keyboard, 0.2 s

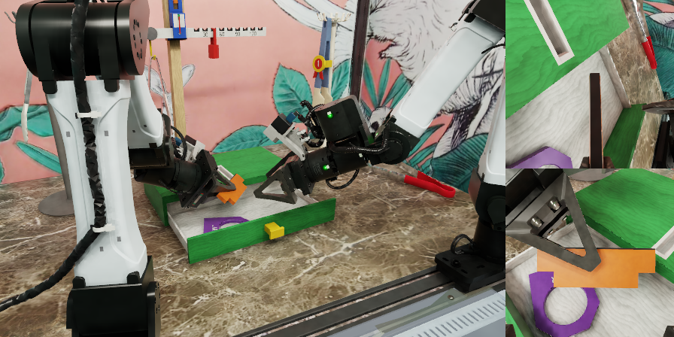R 28 304 656, -87 44 23, 28 6 96, 93. L -49 323 674, 72 46 51, 60 -79 -14, 8. Camera 410, 0 38 92, 100 0 0

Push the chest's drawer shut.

R> r1 L> x8
